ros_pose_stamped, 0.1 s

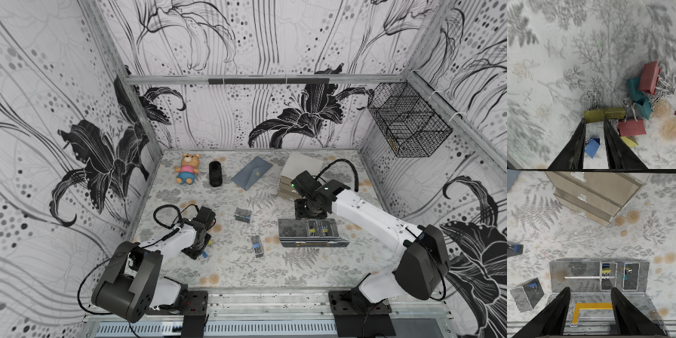R 273 -147 151, 31 0 -95, -2 -100 0, 56. L 193 281 18, 15 21 -97, 87 -49 3, 24. Camera -123 51 882, 64 0 -76, -1 -100 0
right_pose: {position: {x: 0.2730, y: -0.1473, z: 0.1510}, orientation: {x: 0.988, y: -0.008, z: 0.155, w: 0.001}}
right_gripper: {position: 0.0561}
left_pose: {position: {x: 0.1932, y: 0.2808, z: 0.0176}, orientation: {x: -0.855, y: -0.503, z: -0.117, w: 0.052}}
left_gripper: {position: 0.0245}

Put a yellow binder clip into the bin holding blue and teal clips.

right_pose: {position: {x: 0.2729, y: -0.1470, z: 0.1510}, orientation: {x: 0.988, y: -0.007, z: 0.155, w: 0.000}}
right_gripper: {position: 0.0555}
left_pose: {position: {x: 0.1919, y: 0.2745, z: 0.0422}, orientation: {x: -0.873, y: -0.472, z: -0.111, w: 0.050}}
left_gripper: {position: 0.0176}
